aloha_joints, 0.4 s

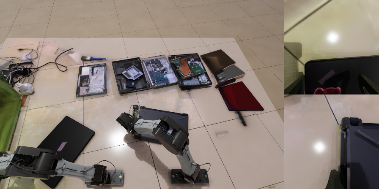R joints 54 120 70 -16 37 52, 344 65 23, 68 -10 -73, -13 -99 1, 0. L joints 88 120 83 -40 25 20, 85 664 41, 42 20 -88, 84 -45 30, 87. Camera -99 30 948, 57 -1 -82, -1 -100 0
[1.536, 2.097, 1.450, -0.689, 0.430, 0.347, 0.94, 0.937, 2.095, 1.229, -0.286, 0.648, 0.916, 0.00]

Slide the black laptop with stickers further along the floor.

[1.397, 2.102, 1.416, -0.705, 0.506, 0.326, 0.93, 0.843, 1.945, 0.947, -0.175, 0.631, 0.809, 0.00]
